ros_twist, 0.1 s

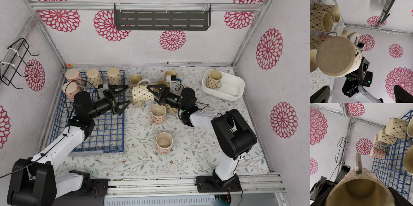R 389 0 221, 46 89 3, 24 -9 -97, 77. L 335 106 266, 53 -84 -10, 17 -1 99, 91. Camera -104 0 913, 52 -2 -85, -3 -100 1

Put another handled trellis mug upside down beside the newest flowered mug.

right_twist: {linear: {x: -0.001, y: 0.002, z: 0.009}, angular: {x: -0.01, y: -0.01, z: -0.02}}
right_gripper: {position: 0.036}
left_twist: {linear: {x: 0.000, y: 0.000, z: 0.000}, angular: {x: 0.00, y: 0.00, z: 0.00}}
left_gripper: {position: 0.092}
